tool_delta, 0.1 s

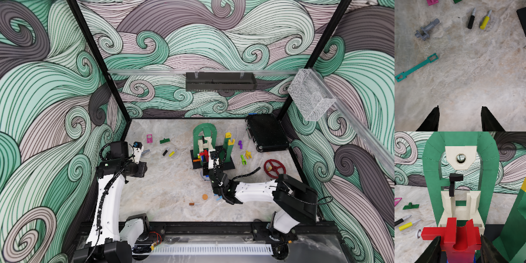R 62 713 436, -18 13 97, 98 0 18, 46. L -268 698 359, 7 88 47, 99 0 -14, 48. Camera 887, 0 76 64, 100 0 0

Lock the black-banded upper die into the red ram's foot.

R498501503499500500454 L500500500500500500501
